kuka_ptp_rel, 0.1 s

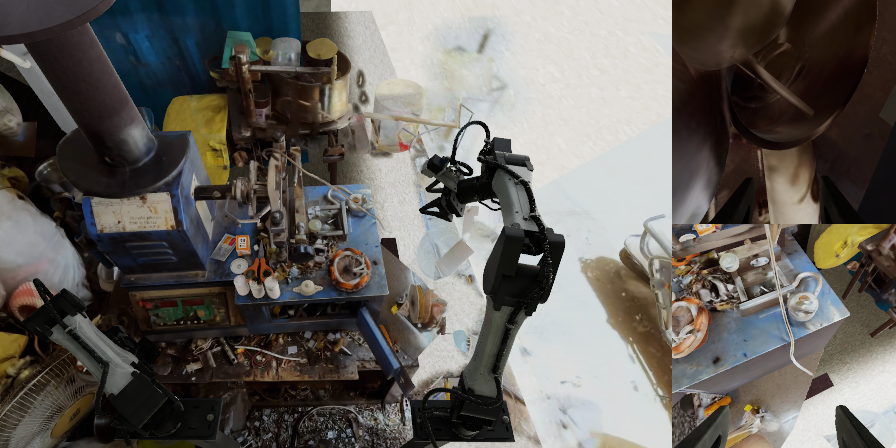R joints -10 123 112 -67 -49 -74, 469 -264 164, 26 71 -65, 94 -35 -1, 68. L joints 53 173 40 83 17 1, 228 527 -252, 61 31 -73, 64 -74 22, 43. Camera -142 -29 933, 57 -1 -82, 0 -100 2

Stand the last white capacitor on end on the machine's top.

R: GRIP(67.5)
L: PTP_REL {A1 0.11, A2 0.07, A3 -0.02, A4 0.19, A5 0.21, A6 0.11}
L: GRIP(34.2)
